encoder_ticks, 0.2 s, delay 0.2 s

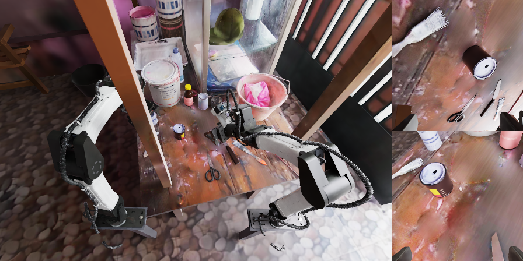R joints 26 88 50 -3 -24 -5, 344 -69 128, 45 66 -60, 72 -67 -19, 89. L joints -10 100 94 -72 17 -58, 350 194 179, 14 -32 -94, 70 -64 32, 77. Camera -129 -5 826, 56 1 -83, 1 -100 -1
2340,3050,2622,2010,1779,1987,89,1929,3191,3118,1231,2237,1384,77

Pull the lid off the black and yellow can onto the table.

2362,3203,2620,2278,1669,1917,88,1888,3306,3205,1220,2304,1196,76
